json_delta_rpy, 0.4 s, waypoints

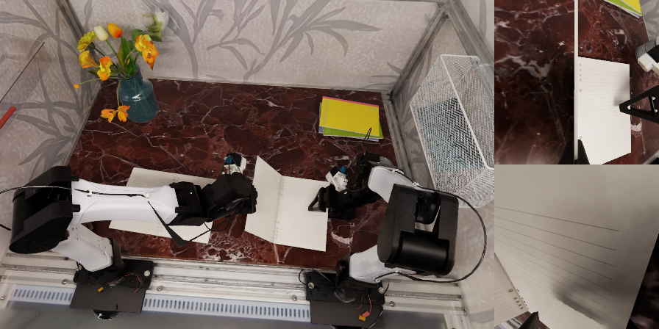R 206 -249 39, 3 51 -86, -7 -85 -51, 62. L 200 -52 129, 54 -54 -65, -17 -83 54, 2. Camera -162 -43 860, 53 2 -85, 6 -100 2

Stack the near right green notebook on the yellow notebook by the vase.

{"right": {"position": {"x": -1.0, "y": 17.2, "z": 41.7}, "rotation": {"roll": 2.4, "pitch": 0.2, "yaw": -0.8}, "grip": 0.64}, "left": {"position": {"x": 11.3, "y": -5.1, "z": -12.3}, "rotation": {"roll": 0.1, "pitch": 7.2, "yaw": -0.7}, "grip": 0.00}}
